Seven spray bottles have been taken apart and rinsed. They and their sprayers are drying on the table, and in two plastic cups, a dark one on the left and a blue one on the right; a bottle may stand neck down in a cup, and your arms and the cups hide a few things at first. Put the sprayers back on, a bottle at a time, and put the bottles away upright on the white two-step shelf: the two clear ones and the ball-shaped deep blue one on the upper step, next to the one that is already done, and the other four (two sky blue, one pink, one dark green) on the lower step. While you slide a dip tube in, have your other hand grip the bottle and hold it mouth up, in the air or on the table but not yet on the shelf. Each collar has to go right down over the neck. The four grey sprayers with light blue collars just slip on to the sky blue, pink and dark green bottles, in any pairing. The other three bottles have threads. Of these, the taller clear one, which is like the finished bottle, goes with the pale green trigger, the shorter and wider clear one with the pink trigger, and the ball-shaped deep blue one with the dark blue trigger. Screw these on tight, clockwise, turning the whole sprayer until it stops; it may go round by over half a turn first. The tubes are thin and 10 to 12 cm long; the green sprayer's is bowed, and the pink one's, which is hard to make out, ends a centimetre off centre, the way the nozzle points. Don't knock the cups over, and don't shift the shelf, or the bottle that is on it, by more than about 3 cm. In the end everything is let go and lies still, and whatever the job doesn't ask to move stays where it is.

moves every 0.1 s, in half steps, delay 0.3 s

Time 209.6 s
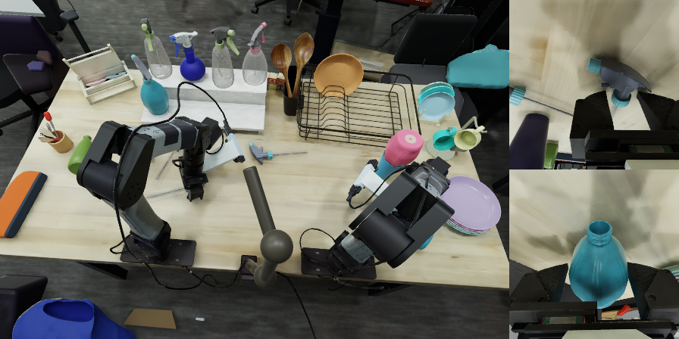C561 R612707313528594481560498580092 L452711351477597494534502406048

hold
hold
R502500500500500500460 L500500498500500500460
R502500500500500500460 L500500498500500500460
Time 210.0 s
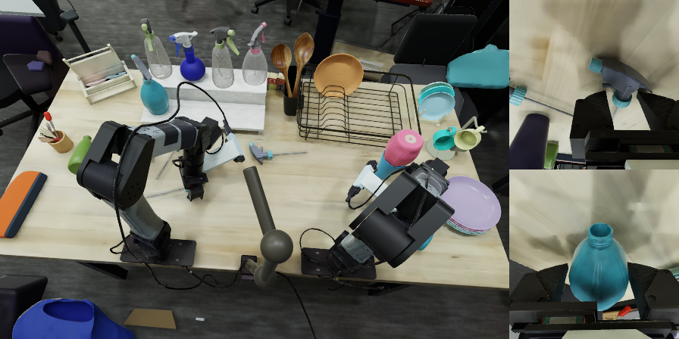C561 R611708313528594481560498580092 L452711351478597494534502406048

R500500500500500500460 L500500498500500500471
R500500502500500500460 L500500498500500500472
R500500500500500500460 L500500498500500500472
L500500498500500500472
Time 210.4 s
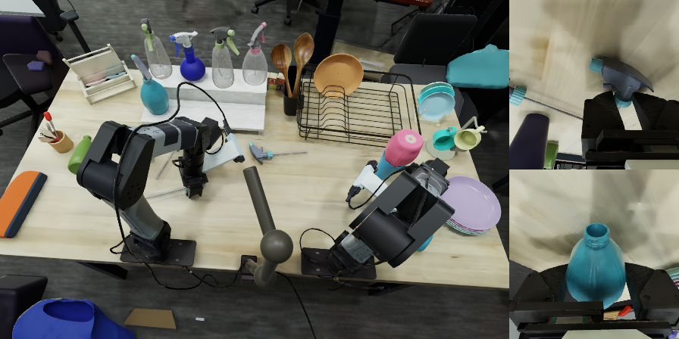C561 R611708313528594481561498580082 L452711351477597494534502406028

R492496494496500504490 L498496492496500502490
R483492487492500508490 L493494484494500502490
R469476490497506514490 L497484480490500501490
R456462495501510518490 L501476476488502499490
R445430513511518519490 L509458479489502491490
R438404530521522517490 L524442493495502480490
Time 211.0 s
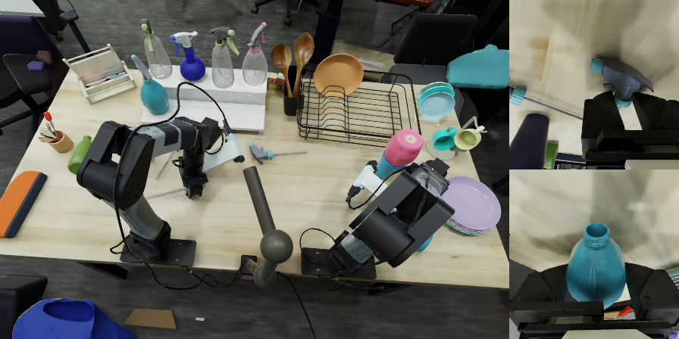C561 R611708312527594480561500579082 L452711351477597494534502406028

R421380549533526514490 L543420510504500466490
R405372554539530514490 L553406519509496455490
R391376560551530513490 L568394526517494443490
R388380565561530512490 L578386531520494435490
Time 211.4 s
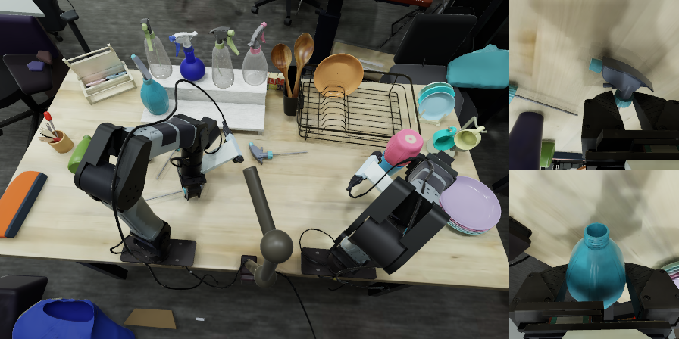C561 R605698315520597484567499574082 L452708348480597489534496406028

R397386594581522509490 L587376541528490428490
R409388628599516506490 L593366549533488422490
R415398655605508512490 L593360547533488420490
R418404675605500518490 L593354545535490420490
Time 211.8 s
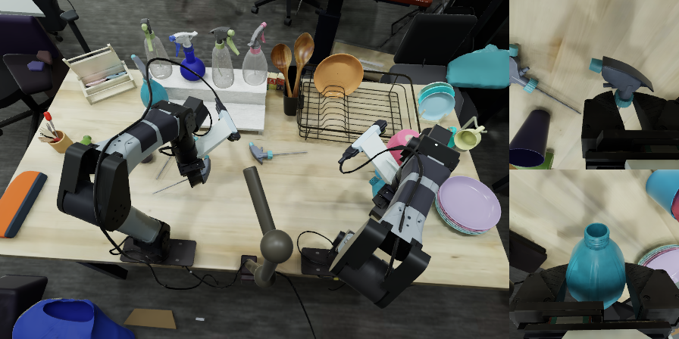C561 R592679326519598510573479565082 L460693353506600499538497407028

R414426677594492529490 L593348545535494420490
R410434680586488533490 L593342545535496420490
R400438674578484537490 L591336543535500422490
R388432671577480542490 L587332541537504422490
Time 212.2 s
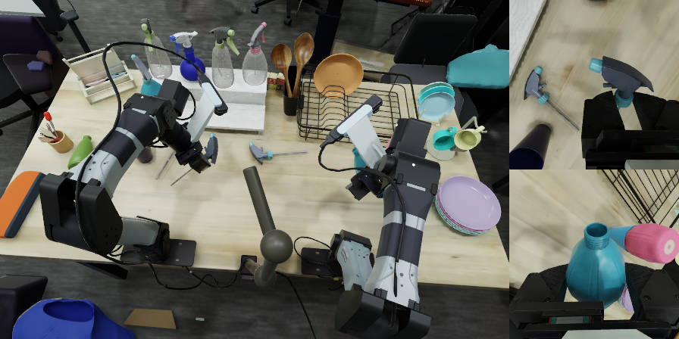C561 R577667345515584553574455550082 L470676358538591515544496410028

R375430658571476546490 L582326537540508424490
R364428644569474550490 L578320535540512426490
R349432623561470552490 L576314530542518429490
R338426606559468557490 L572310526544522433490
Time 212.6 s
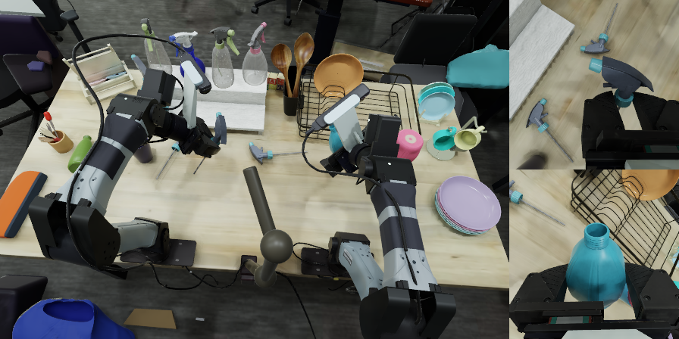C561 R564668363498570571577455546082 L478662362561575525546492411028

R330430580554466559490 L563322516545524441490
R325436558548462561490 L554332507545524447490
R323440530540460564490 L546358499540524458490
R324440510536458564490 L538378494536522464490
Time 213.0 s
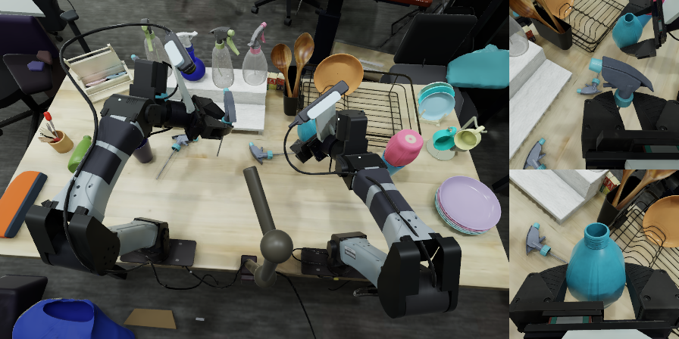C561 R539673380470554579579467552082 L488642367582548531540489409028

R329446484530456564490 L528408494533516476490
R336452464524454563490 L522432495529512484490
R361462450517458553490 L516454493523510491490
R383468445513462545490 L511470489516508493490
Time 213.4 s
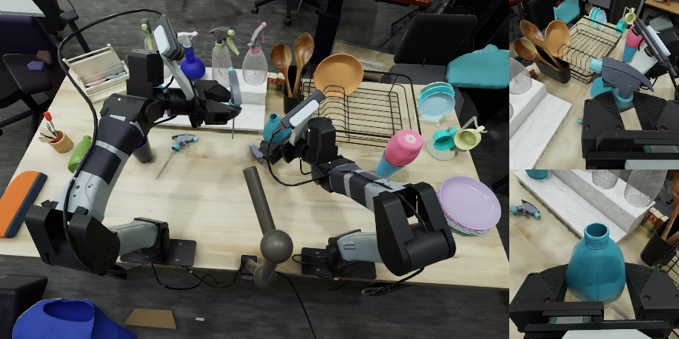C561 R513679382444540572574484566082 L493630369591529530533493406028

R419472459512474529490 L509472487514508493490
R448484473511484517490 L509470487514508493490
R471472490513492511490 L509464489516508493490
R480464499515496511490 L509462489516508493490
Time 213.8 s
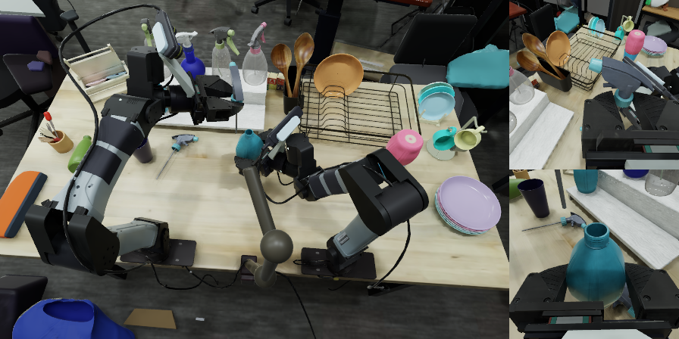C561 R493687373425532558561500579082 L494628370592526530532495405028

R484456505515496511490 L509462487516508493490
R486458505515498511490 L509466489514506493490
R486460505515498511490 L506470492512504495490
R486460505515498511490 L504480496508502498490
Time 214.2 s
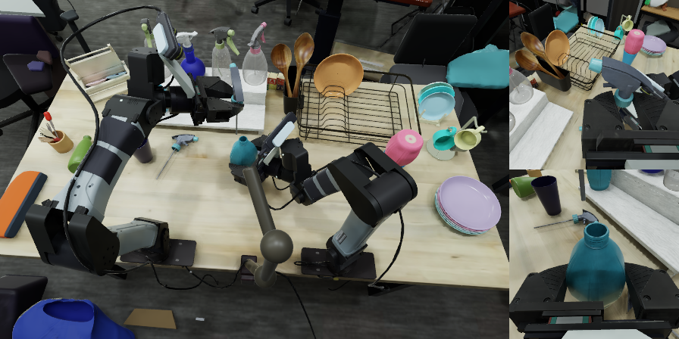C561 R490690370422531554558503581082 L494628370592526529532495405028

R488464505513498509490 L500490500
R492474504510498505490 L500496502
R496482502506498504490
R496488502
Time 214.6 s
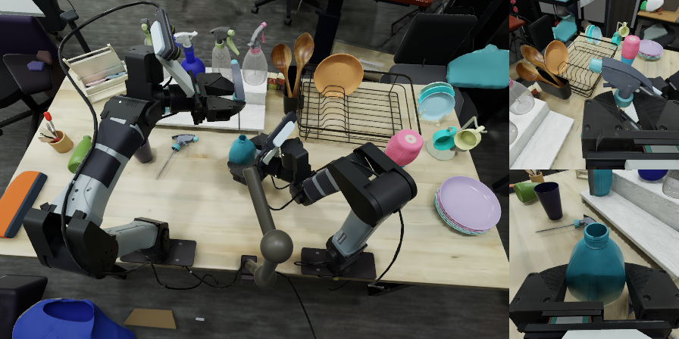C561 R489687371421528555557502582082 L495624368593522528529500404028

R498492500
R498496500
R498496500 L500504502
R500496502 L500506502
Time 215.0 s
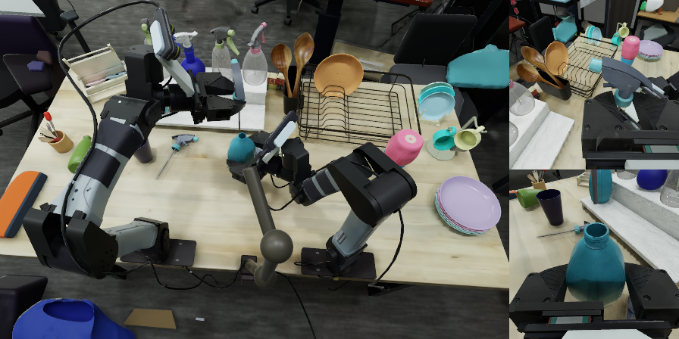C561 R488685371420524555557500582082 L495624368594522528529500404028

L498506502
L498506502
R500496502 L498506504
R500496502 L498506504
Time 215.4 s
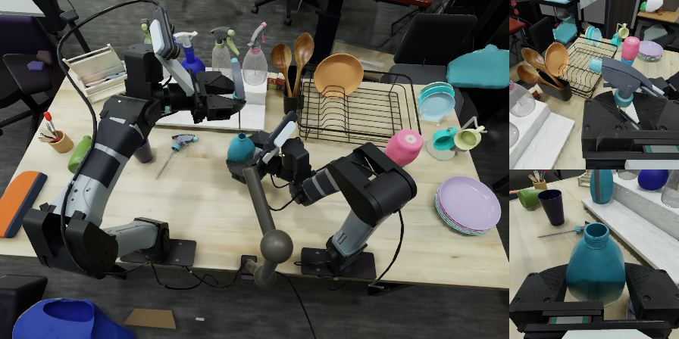C561 R488685371420524555557500582082 L496623368594521528528501404028

R500496504 L498506502
R500496504 L498504502
L498504504
L498502504
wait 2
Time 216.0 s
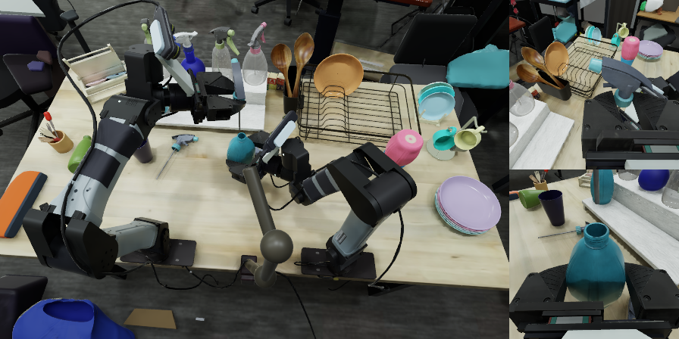C561 R488685371420524555556500583082 L495623368594522528529500404028

hold
hold
L502504502500500500490
L504512504496500500490
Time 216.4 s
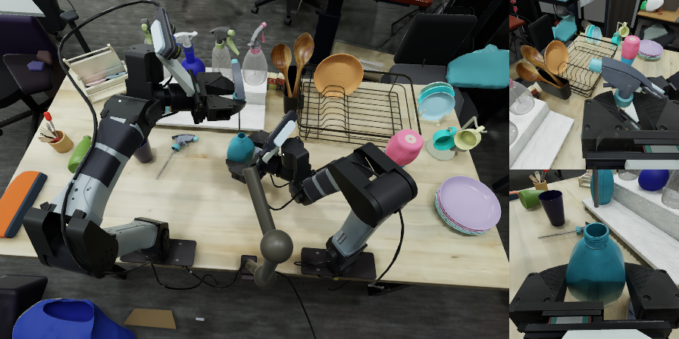C561 R488685371420524555556501583082 L495624368593522528529500404028

L504518506494500500490
L504522508490500501490
L504518506492500500490
L504514502494500498490
L504510498
L504508498
L502508498
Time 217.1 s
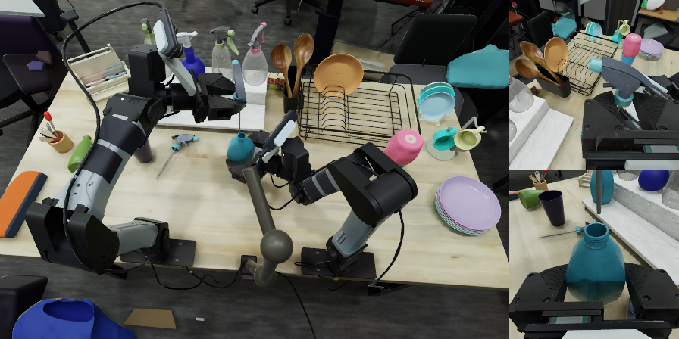C561 R488685371420524555556501583082 L496626370593523528529498404028

L502508496
L502508496
L502504496
L502498496
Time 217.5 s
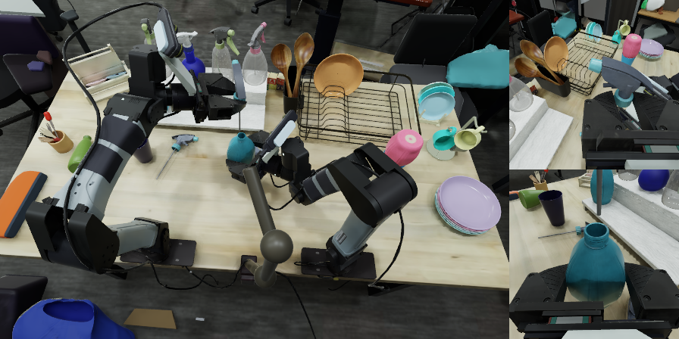C561 R488685371420524555556500583082 L496626370593523528530496405028

L502496496
L500496496
L500498496
hold
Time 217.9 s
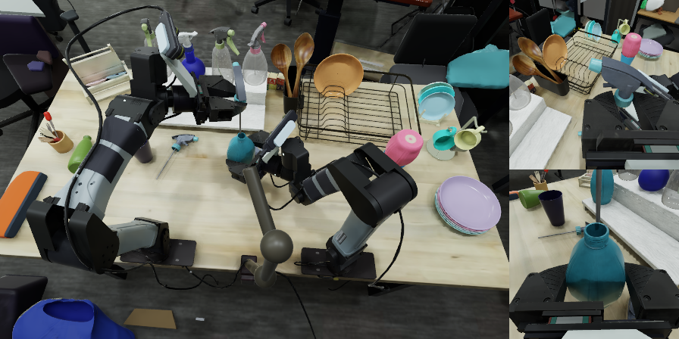C561 R488685371420524555556500583082 L496627370593524528530495405028

hold
hold
hold
hold
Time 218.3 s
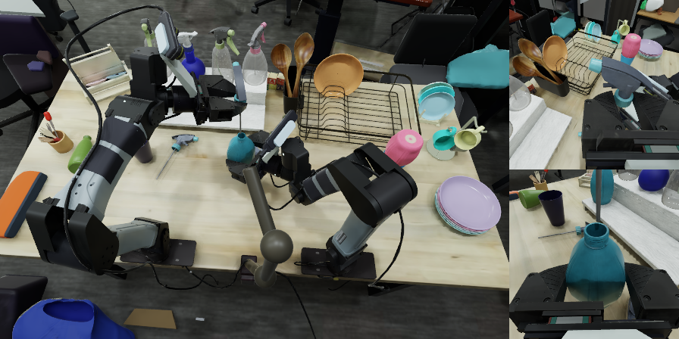C561 R488685371420524555556500583082 L496627369593523528529496405028

hold
L500504498
L502510496500500498490
L502514496
L502518498
L500518500
L500526502
L500532500
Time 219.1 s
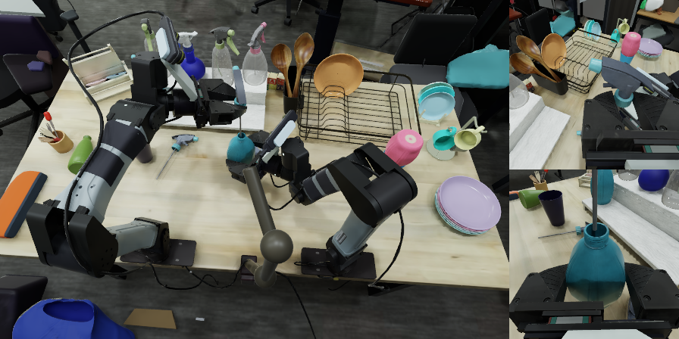C561 R488685371420524555556500583082 L496629369593523528529495405028

L500546502
L500554502
L500562502
L500560504
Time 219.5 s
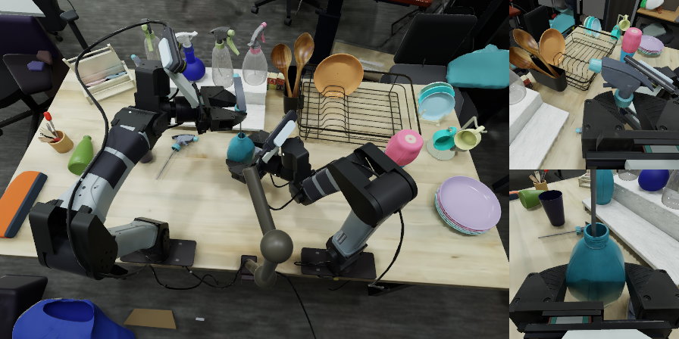C561 R488685371420524555556500583082 L496635368593523527530494405028

L500554506502500500490
L503550510498500502490
L505544516485500511490
L507548518473500520490
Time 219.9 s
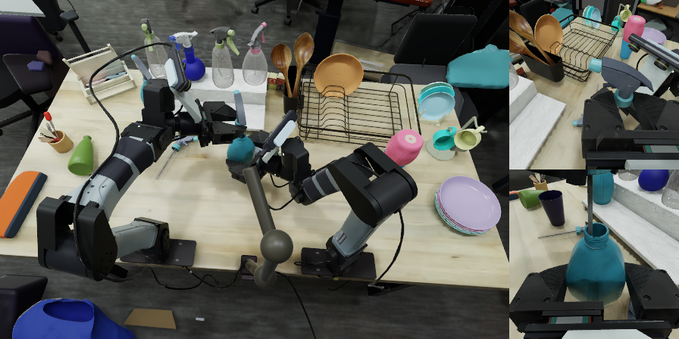C561 R488685371420524555556500583082 L496647368593524527530492405028

L505542516471500522490
L503530512475498521490
L498522506483498515490
L498518502489498511490
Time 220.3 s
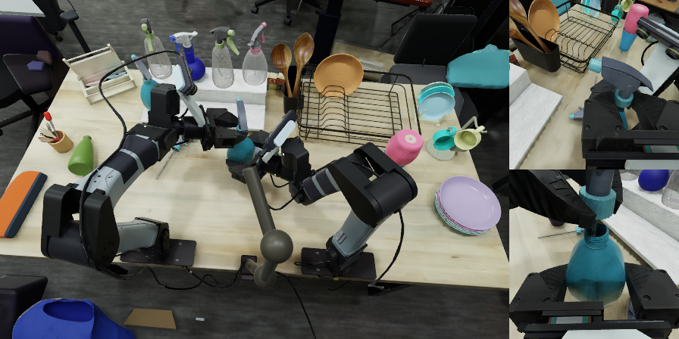C561 R488685371420524555556500583082 L497655369592530524529486405028

L496514504492498508490
L498508506496500506490
L498506506
L500502508
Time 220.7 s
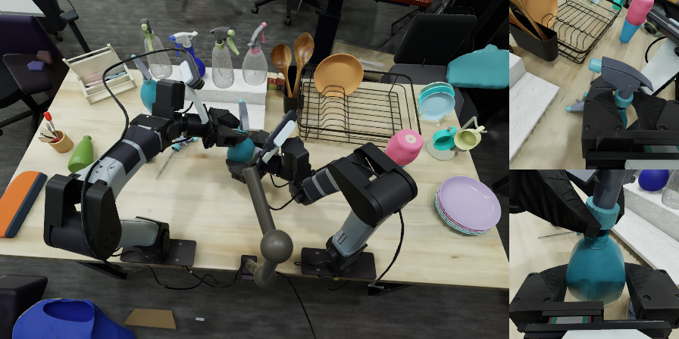C561 R488685371420524555556500583082 L497657369590537522530480407028

L500502506
L500500504
hold
hold
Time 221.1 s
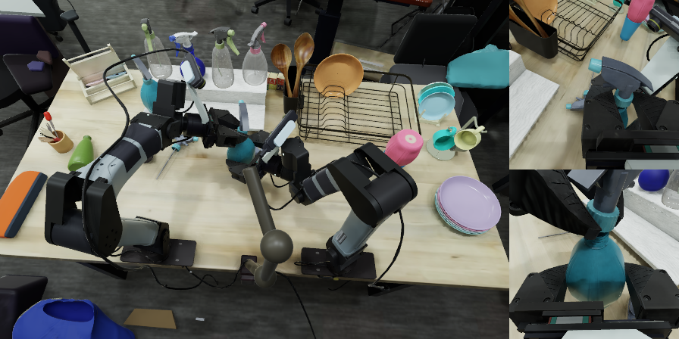C561 R488685371420524555556500583082 L497658370590539521530480407028

hold
hold
L500510502
L500520504
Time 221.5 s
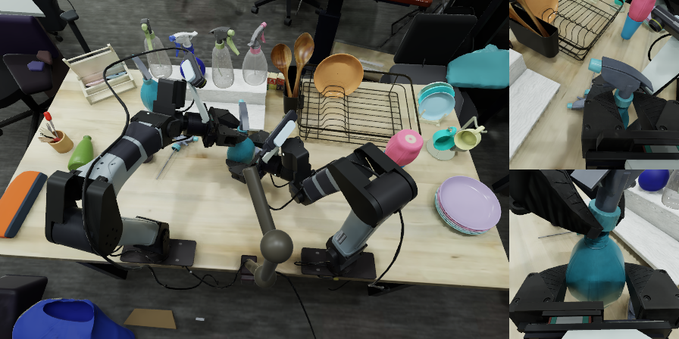C561 R488685371420524555556500583082 L497658370589540521531480407028

L500526504
L498530502
L498526500
L498518500
L498512500
L498510498
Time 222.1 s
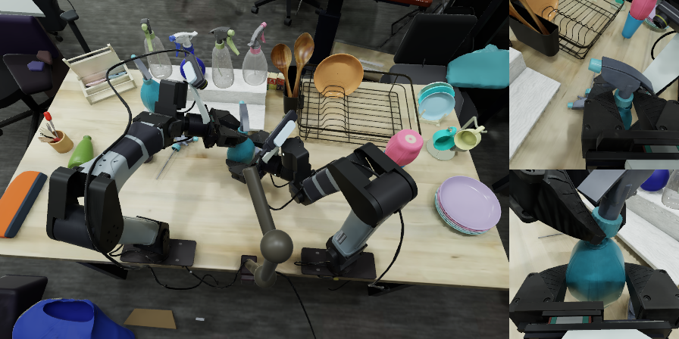C561 R488685371420524555556500583082 L497660371589540521531480407028

L498512498
L498512498
L498510498
L498508496
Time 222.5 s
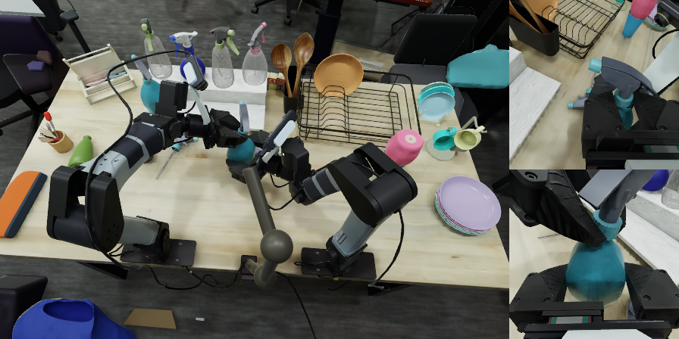C561 R488685371420524555556500583082 L497661371589540521531480407028

R498496498 L498506496
R498494498 L500504496
R500494500 L500504496
R500494500 L500504496
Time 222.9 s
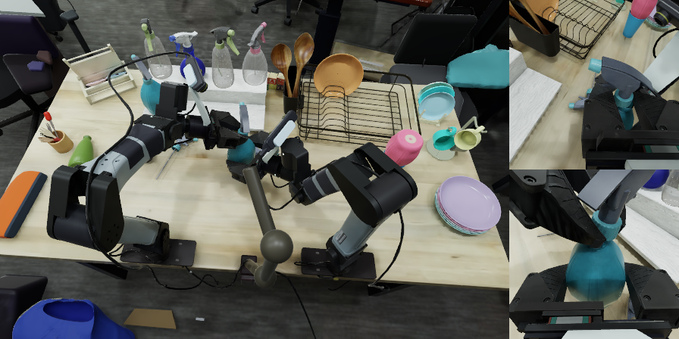C561 R488685371420525555557501582082 L497661371590539521530481407028

R500494500 L498504496
R498494498 L498504496
R498494498 L500504496
R498494500 L500504494
R500496500 L500504496
R500494500 L500504496
R498494500 L500504496
R498496500 L498504496
R500496500 L498504498
R500496502 L498504498
R500496500 L500504498
L500504498
L498504498
L498504500
L498504500
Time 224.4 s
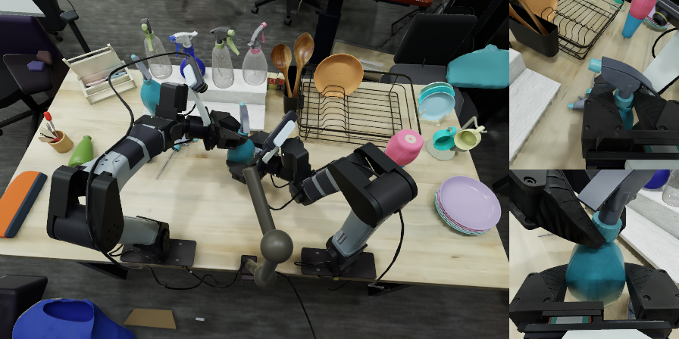C561 R488685371420525554556501583082 L497661370590539521530481406028

L490502505
L479498511
R500498504 L481496509
R502496504 L485496511
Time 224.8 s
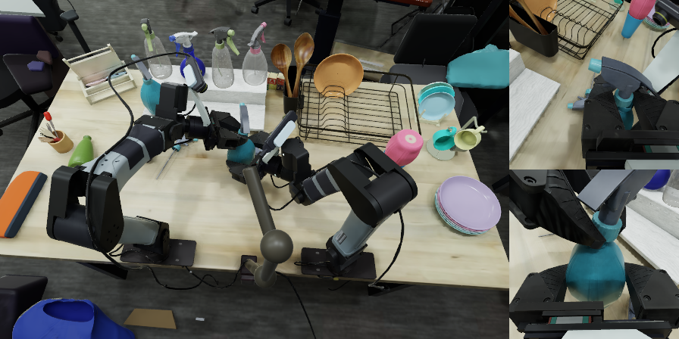C561 R488685371420525554556501583082 L497661370590539520530481406028

R504498508 L506498504502496506490
R506500508 L526500492502496506490
R506500508 L522500493502494506490
R502500506 L516500493
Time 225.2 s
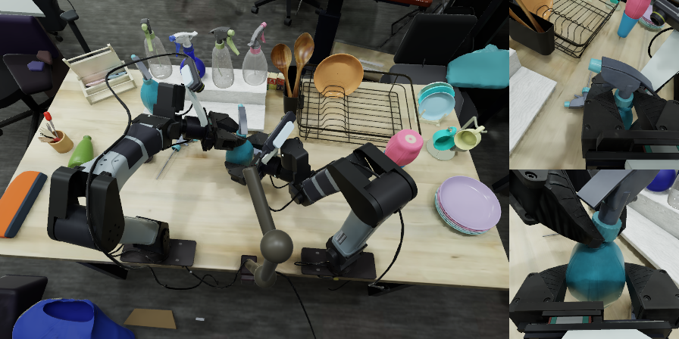C561 R487685369418524552554500584082 L496661369591538518528478406028

L494498496
L478498499
L477498491
R502500504 L483494485
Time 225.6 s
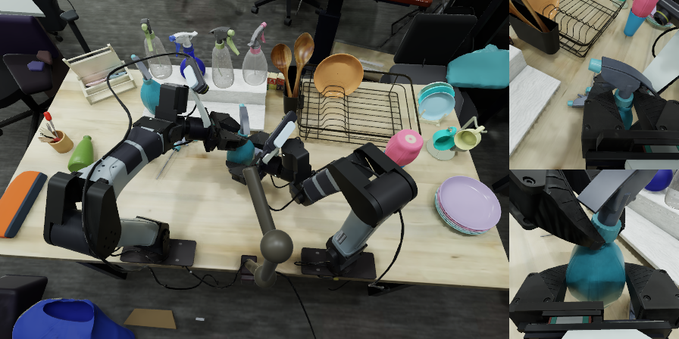C561 R488685370419524553555500584082 L497661369588541523532482407028

R507500510 L491494484
R509500512 L493492482
R506504508 L493494488
R508508508496506498490 L491498490
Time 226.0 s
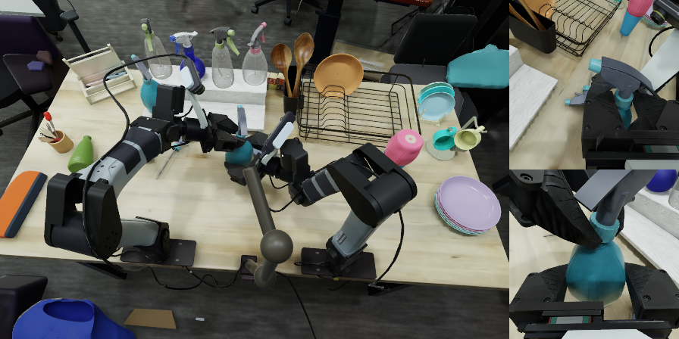C561 R487685369418524552554500584082 L495661368589540520530479407028

R509510510496506498490 L494500492
R511512509496506496490 L494500494
R511512509496506496490 L494502494
R511512509496506496490 L494504494
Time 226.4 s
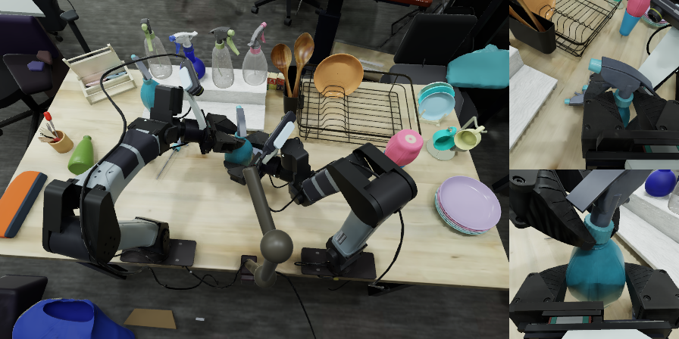C561 R486683369417522552553499585082 L495660367589540521530481407028

R509512510496506496490 L496512496
R511512509496506496490 L496520498
R511512509496506496490 L498522500498500498490
R509508510498506498490 L498520502500500498490
R509502510498506500490 L500516502504500496490
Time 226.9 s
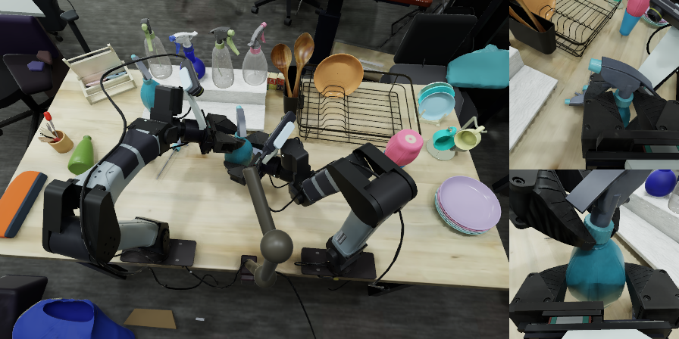C561 R486684369417522552553500585082 L495660367589540521530482406028

R507500510 L500514504506500492490
R504498508 L500516506508500492490
R502496506 L500512508507498490490
R500492506 L503510510509498489490
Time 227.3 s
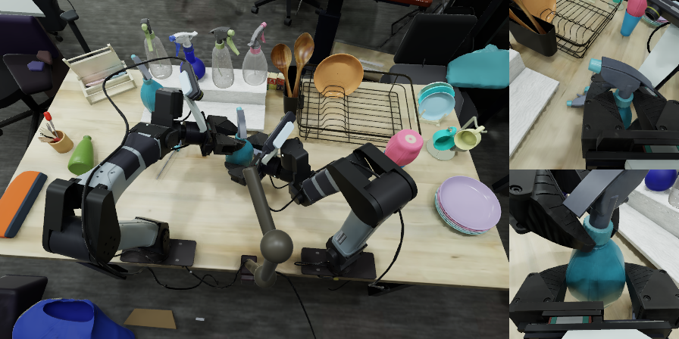C561 R487685369418525552554501584082 L495662367590537522529485405028

R498492502 L503510512509498487490
R496492500 L503508512507498488490
R496492500 L505506514507500490490
R494492498 L503506510504500492490
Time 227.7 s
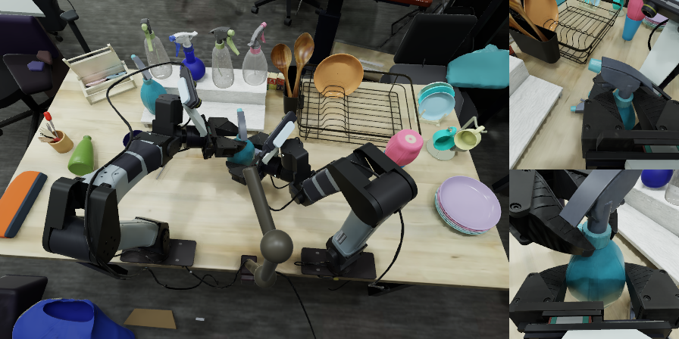C561 R488686370420526554556501583082 L496663368592532524528491405028

R492492494504496502490 L498506506
R490492493504494502490 L496506502
R490492493504494502490 L496506502
R490492493504494502490 L496506502
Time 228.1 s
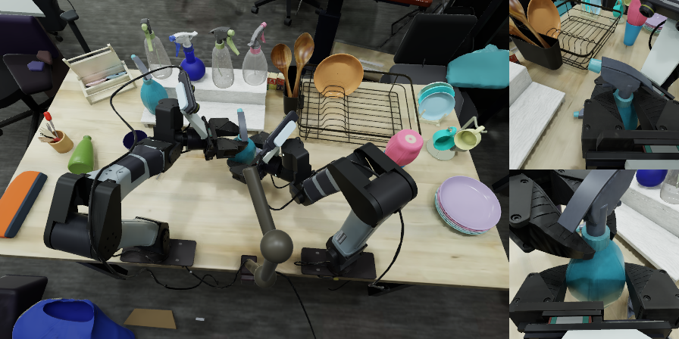C561 R489686371421526556558502582082 L497664368593526526528495404028

R490492493504494502490 L496506502494498500490
R490494493504494500490 L496508502494498500490
R492494492502494500490 L496508502494498500490
R492494492502494500490 L496508502494498500490
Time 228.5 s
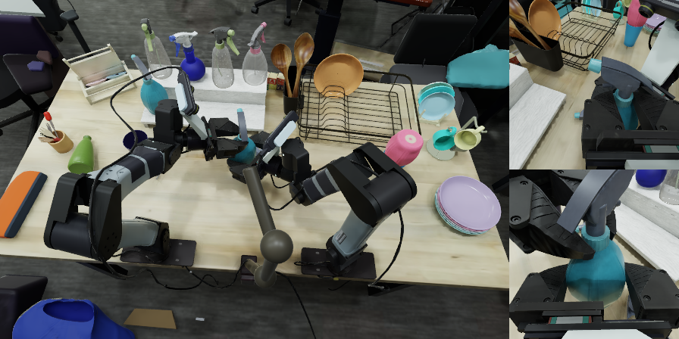C561 R489686371421525556558501581082 L497664369593525526528496404028

R492494492 L498508502494498500490
R494494494 L498508502
R496494496 L498508502
R496494496 L498508502
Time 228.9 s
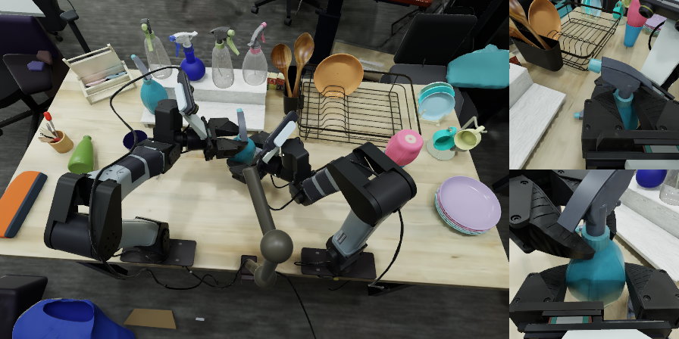C561 R489686371421525556558501582082 L496664368593524526528495404028

R496496496 L498508502
R496494496 L500506502
R498494498 L500506502
R498492498 L500504502
